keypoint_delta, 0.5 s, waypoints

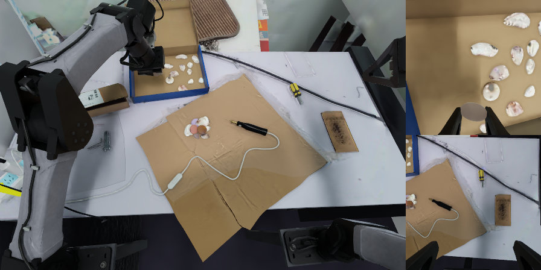R 341 248 241, -5 88 47, 100 2 9, 92. L -141 506 474, 13 94 32, 99 -14 2, 29. Camera 564, 3 90 43, 100 -3 0

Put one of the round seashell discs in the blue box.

R500500500 L499526503493497515501490525
